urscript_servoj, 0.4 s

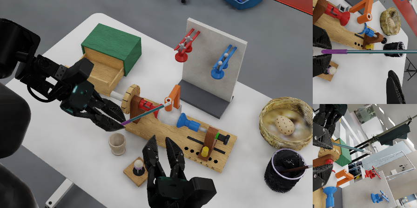R joints -5 -70 59 -126 -63 -28 -6, 377 -76 219, 72 68 -9, 58 -68 -45, 30. L joints -64 69 -86 -128 58 28 -6, 388 59 151, 31 -70 -65, -92 -38 -3, 10. Camera 18 -325 967, 47 34 -81, 59 -81 0
servoj([-0.0927, -1.2178, 1.0313, -2.2066, -1.0961, -0.4821, -0.1109]) # right
rq_move(173) # right
servoj([-1.1096, 1.1988, -1.4963, -2.2255, 1.0182, 0.4855, -0.1109]) # left
rq_move(229) # left

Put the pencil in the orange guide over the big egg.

servoj([-0.0286, -1.1070, 1.0733, -2.2619, -1.1033, -0.5533, -0.2192]) # right
rq_move(174) # right
servoj([-1.1085, 1.1970, -1.4962, -2.2283, 1.0203, 0.4871, -0.1098]) # left
rq_move(255) # left
